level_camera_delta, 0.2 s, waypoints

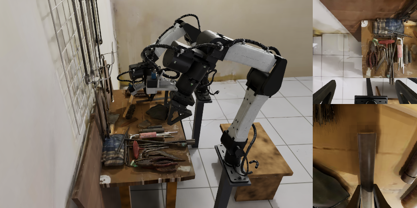R -32 705 1106, 3 100 1, -20 0 98, 19. L 40 441 610, -45 89 -3, -8 0 100, 94. Camera 737, 0 56 83, 100 0 0

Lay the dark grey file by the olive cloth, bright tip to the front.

R494518492498510502485 L500500500
